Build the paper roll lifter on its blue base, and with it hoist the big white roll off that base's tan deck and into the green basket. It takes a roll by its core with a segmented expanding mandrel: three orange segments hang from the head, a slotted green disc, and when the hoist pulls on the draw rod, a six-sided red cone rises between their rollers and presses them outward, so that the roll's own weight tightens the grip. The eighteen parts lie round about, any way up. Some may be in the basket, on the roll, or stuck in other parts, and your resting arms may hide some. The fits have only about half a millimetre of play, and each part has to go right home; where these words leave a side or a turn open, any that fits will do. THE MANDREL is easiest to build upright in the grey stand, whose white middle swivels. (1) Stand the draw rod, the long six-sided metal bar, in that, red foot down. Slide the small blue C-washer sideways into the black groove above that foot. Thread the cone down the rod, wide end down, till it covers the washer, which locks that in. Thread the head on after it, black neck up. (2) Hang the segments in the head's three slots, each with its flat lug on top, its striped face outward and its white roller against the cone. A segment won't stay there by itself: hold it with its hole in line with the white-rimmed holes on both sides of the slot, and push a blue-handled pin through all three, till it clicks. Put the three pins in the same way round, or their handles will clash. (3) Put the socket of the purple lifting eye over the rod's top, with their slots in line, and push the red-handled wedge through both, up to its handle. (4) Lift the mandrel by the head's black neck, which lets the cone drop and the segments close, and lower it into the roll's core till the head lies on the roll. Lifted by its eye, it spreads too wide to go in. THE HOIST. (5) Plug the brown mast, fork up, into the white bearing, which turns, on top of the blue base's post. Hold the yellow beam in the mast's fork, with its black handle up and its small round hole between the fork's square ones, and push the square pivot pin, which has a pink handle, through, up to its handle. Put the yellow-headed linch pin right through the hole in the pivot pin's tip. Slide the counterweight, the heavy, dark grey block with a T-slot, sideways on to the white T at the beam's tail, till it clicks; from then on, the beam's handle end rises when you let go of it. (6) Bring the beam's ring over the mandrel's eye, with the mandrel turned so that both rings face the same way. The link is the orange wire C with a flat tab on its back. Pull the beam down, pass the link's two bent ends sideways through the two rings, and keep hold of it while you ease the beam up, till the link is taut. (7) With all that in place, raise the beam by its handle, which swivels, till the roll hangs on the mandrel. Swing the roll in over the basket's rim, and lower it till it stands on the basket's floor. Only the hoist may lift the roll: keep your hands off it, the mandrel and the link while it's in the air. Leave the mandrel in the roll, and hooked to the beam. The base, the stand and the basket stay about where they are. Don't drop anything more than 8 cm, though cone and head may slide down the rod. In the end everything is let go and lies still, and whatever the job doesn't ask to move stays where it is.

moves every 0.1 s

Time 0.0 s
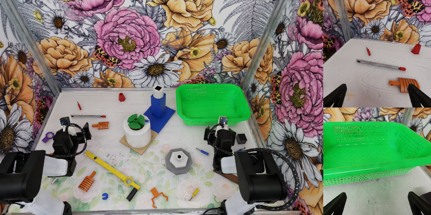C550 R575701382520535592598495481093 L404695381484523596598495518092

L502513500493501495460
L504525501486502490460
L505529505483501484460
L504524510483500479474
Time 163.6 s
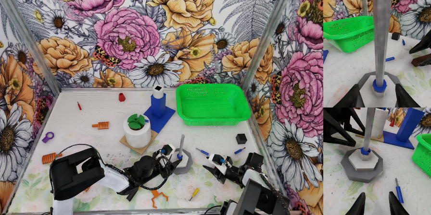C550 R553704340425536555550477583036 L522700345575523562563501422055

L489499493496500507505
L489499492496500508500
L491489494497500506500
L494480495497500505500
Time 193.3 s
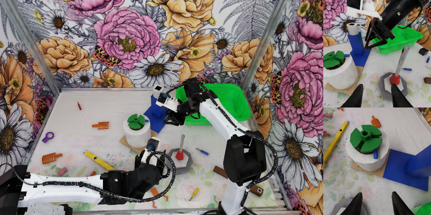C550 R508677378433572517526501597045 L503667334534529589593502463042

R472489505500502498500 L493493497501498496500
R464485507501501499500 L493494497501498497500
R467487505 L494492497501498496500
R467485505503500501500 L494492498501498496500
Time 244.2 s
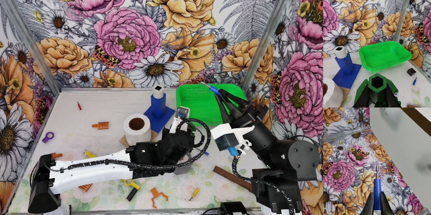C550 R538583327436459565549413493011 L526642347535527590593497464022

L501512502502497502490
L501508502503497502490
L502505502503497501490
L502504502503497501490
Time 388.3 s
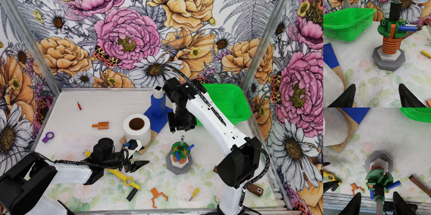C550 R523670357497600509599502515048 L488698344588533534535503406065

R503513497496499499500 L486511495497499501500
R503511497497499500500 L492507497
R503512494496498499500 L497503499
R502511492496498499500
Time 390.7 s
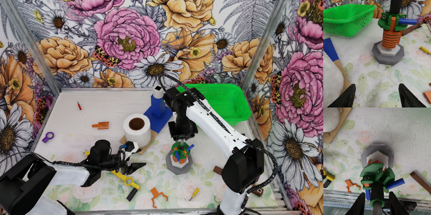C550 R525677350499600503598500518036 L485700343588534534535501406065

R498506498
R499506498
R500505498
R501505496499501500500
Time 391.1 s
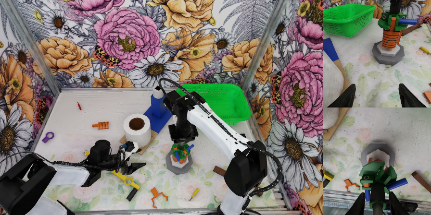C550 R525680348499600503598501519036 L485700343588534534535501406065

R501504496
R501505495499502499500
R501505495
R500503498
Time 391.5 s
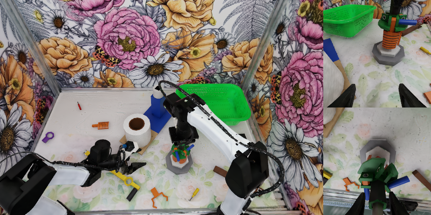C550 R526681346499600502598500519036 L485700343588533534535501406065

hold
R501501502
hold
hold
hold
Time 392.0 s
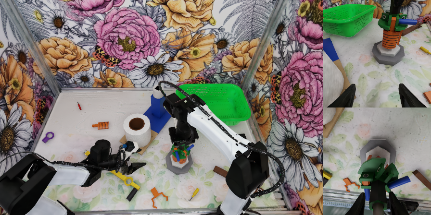C550 R525681346499600502598500518036 L485700343588534533535501406065

R501500501500501500463
R501500501500501500463
R500503500499500500479
R500503500498500499479
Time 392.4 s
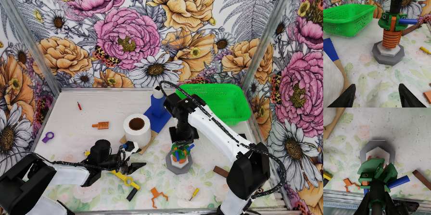C550 R526680346499600504598500518022 L485700343588534533535501406065

R499502500498500499479
hold
hold
hold
hold
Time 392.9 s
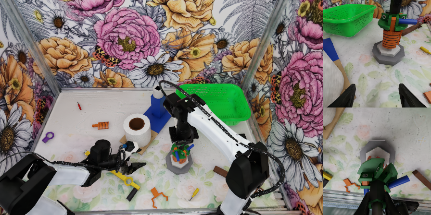C550 R526681347499600503598500518022 L485700343588534534536501407065

hold
hold
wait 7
R500500500500493500490
R500500500500486500490
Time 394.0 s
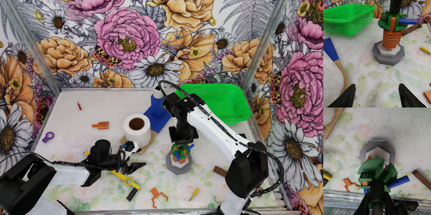C550 R526681347500600503598500519022 L485700343588534534536501407065

R500500500500480500490
R500500500500475500490
R500500500500472500490
R499500500500470501490
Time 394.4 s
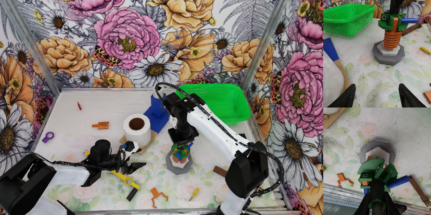C550 R526681347500600502593499536022 L485700343588534534536501407065

R499500500500469501490
R499500499500469501490
R499500499500469501490
R499500499500469501490
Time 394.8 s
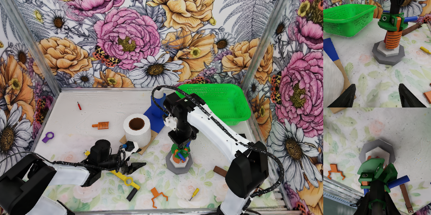C550 R526681347499600502578499563022 L485700343588534534536501407065

R499500499500469501490
R499500499500469501490
R498500499500469501490
R498500499500469501490
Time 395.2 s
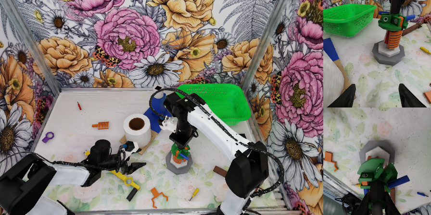C550 R526681347499600502558499581022 L485700343588534534536501407065

R498500499500469501490
R499500499499469501490
R499500499499469501490
R498500499499469501490
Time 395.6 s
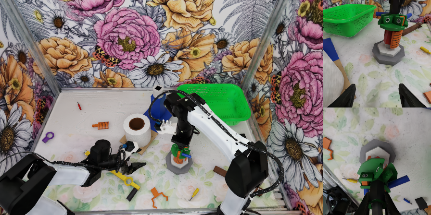C550 R526681347499600501534499594022 L485700343588534534536501407065

R498500498499468501490
R498500498499468501490
R499500498499468502490
R499500498499469502490
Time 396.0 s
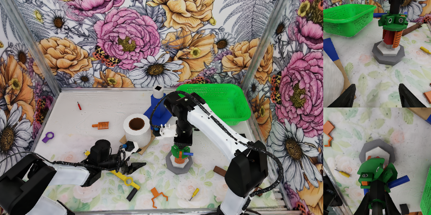C550 R525681347499600500507500600022 L485700343588534534536501407065

R499500498499469502490
R498500498499469501490
R498500498499469501490
R498500498499469501490
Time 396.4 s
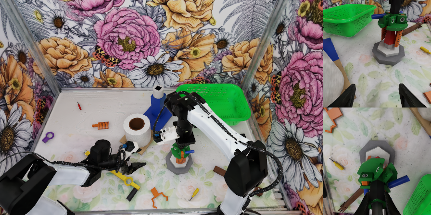C550 R525681347499600500483500599022 L485700343588534534536501407065

R499500498499469501490
R498500497499468501490
R499500498499469501490
R499500498499470501490
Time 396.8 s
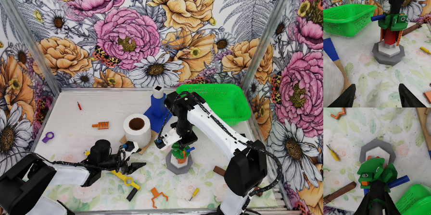C550 R525681347499600499457500590022 L485700343588534534536501407065

R498500498499474501490
R498500498499477501490
R498500498499482501490
R498500498499486501490
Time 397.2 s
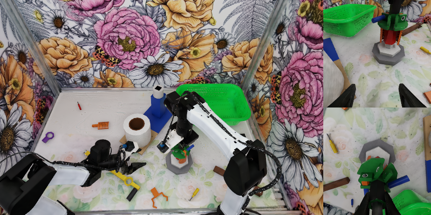C550 R525681347499600499439500579022 L485700343588534534536501407065

R498500499499490501490
R498500499499493502490
R498500499499495502490
R498500498499496502490
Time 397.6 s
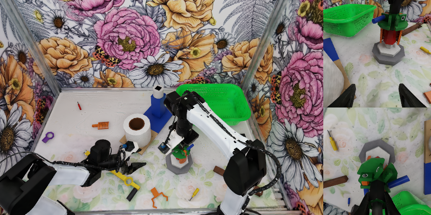C550 R525681348499600499434500575022 L485700343588534534536501407065

R498500498499497501490
R498500498
R498500498
R498500499
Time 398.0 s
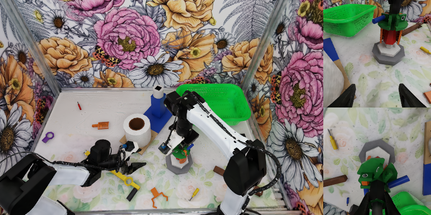C550 R525681348499600499432500574022 L485700343588534534536501407065

hold
hold
hold
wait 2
R499500500500500501529
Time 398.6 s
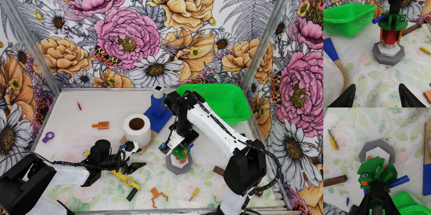C550 R525681348499600498432500574023 L485700343588534534536501407065

R499500500500500501529
R500500500500500501524
R504498501
R505497502502500498500
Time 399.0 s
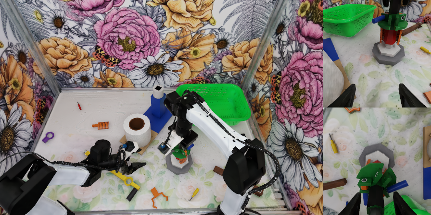C550 R524681347496600496432501574049 L485700343588534534536501407065

R505497501502500498500
R504497501502500498500
R504498502502500498500
R503498502
R502498502
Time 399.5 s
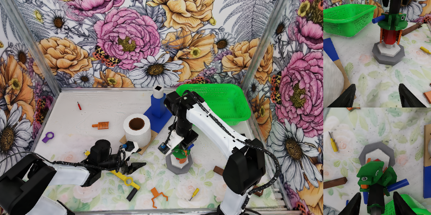C550 R524681347498600497432501574049 L485700343588534534536501407065

R501498501
R500498500
R500498500
R500498500
R500498500
R499498500
R499498500
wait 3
L494506492493499503508
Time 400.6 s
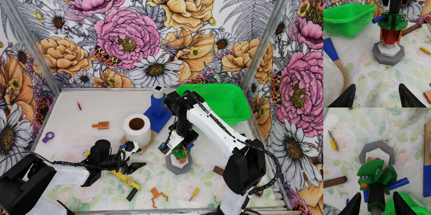C550 R525681347498600497432501574049 L485701343588534534536500407067

R499499500 L488511485486499505508
L482516479481499508505
L479522475476499509500
L479511482477496507500
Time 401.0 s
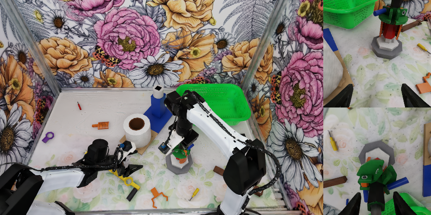C550 R525681347498600498432500574049 L482701340586540532538494408073

L479495491480493503500
L483484498485493500500
L482482505485489499500
L480489507481486501500
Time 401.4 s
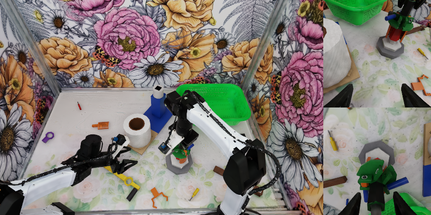C550 R525681347498600498432500574049 L475695342582545536548482414073

L479495507477484501500
L480495508475483501500
L481499508474483500500
L481502507473482500500
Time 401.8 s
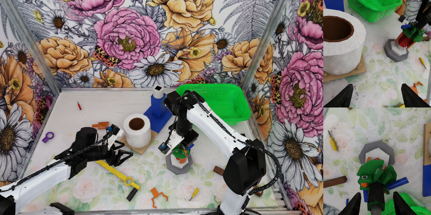C550 R525681347498600498432500574049 L470690346577550540559469425073

L481503507473482500500
L482503507473482500500
L482504508473482500500
L482506508473481500500
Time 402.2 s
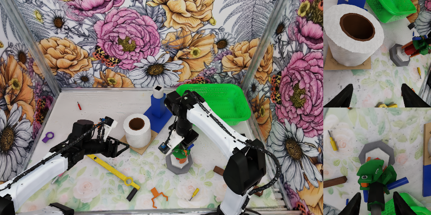C550 R525681347498600498432500574049 L464687351570558542571453447073

L482508507473481500500
L483509507473480500500
L483509507474480499500
L482509507474480499500
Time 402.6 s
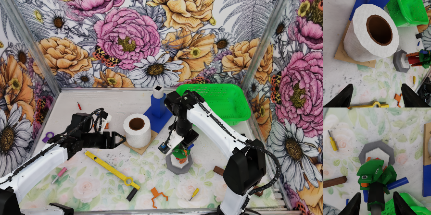C550 R525681347498600498432500574049 L460686356563565542577443472073

L481509507474480499500
L482508507474479500500
L483509507475479500500
L482510506475479500500
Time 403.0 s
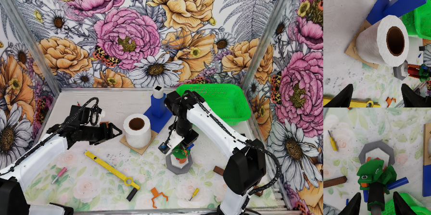C550 R525681347498600498432500574049 L455684361557572541579439499073

L481512506475479500500
L481512505475479500500
L482512504476479500500
L482511503477480500500
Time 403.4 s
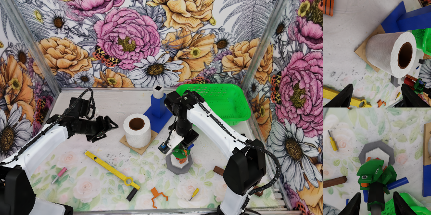C550 R525681347498600498432500574049 L450684366550578538576439525073

L482512501477480500500
L482513500477480500500
L482514498476480500500
L482515497476479500500
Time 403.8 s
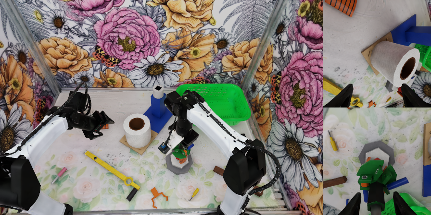C550 R525681347498600498432500574049 L445685369545582535569443544073

L481515497476478501500
L480515497475477501500
R501500499499502500500 L479514497475477501500
R502500497 L478515496475476501500
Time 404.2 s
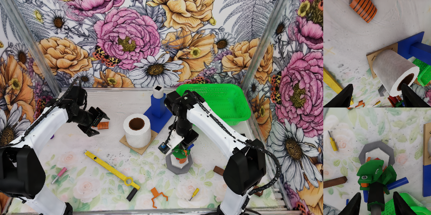C550 R525681347498600498433500574049 L440685373539587530557451566073

R496498493 L478515494474476501500
R491497488499500499500 L479516493474476502500
R489496485 L479516493474476502500
R488496484 L479517491474476502500
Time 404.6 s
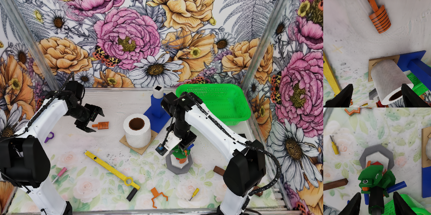C550 R522680345498600497433500574049 L433686377533592523538465585073

R488494484498501498500 L478517490474475502500
R488493484498502498500 L478517490474475502500
R486493483 L479518490473475502500
R486495482498501498500 L480518489473475502500
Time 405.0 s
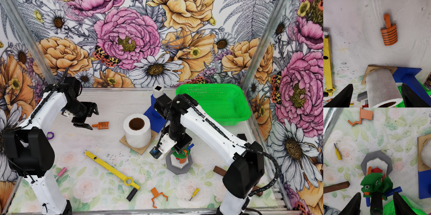C550 R517677341497600498433500574049 L427688380528594517520477595073

R486496484499500499500 L482522492473476501500
R486496488500499499500 L483524495474477500500
R492498493 L488526505480481500500
R497500497 L491526513485486500500
